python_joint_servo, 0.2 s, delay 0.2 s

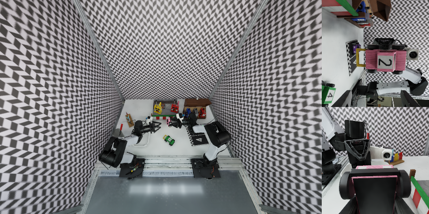R joints 21 103 40 65 -69 1, 294 -21 187, 0 100 1, 100 0 -1, 42. L joints -18 79 20 51 55 -81, 262 79 176, 30 -95 -7, 1 -7 100, 64. Camera -112 59 896, 63 1 -77, 0 -100 -1
right.servo_j([0.367, 1.799, 0.693, 1.128, -1.202, 0.014])
right.gripper.move(0.042)
left.servo_j([-0.314, 1.380, 0.347, 0.893, 0.953, -1.422])
left.gripper.move(0.064)

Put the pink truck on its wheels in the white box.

right.gripper.move(0.000)
left.servo_j([-0.385, 1.445, 0.356, 1.045, 0.836, -1.516])
